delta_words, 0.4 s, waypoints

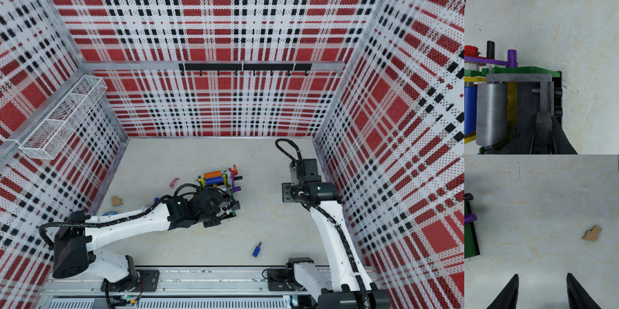R 225 677 381, -1 87 50, 100 0 1, 51. L -45 736 342, 41 79 47, 22 41 -88, 14. Camera 879, 0 76 65, 100 0 0

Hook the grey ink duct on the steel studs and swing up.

R right 0 tipaway 0 open 1 L left 4 up 14 away 15 tipnear 13 tipright 3 close 14
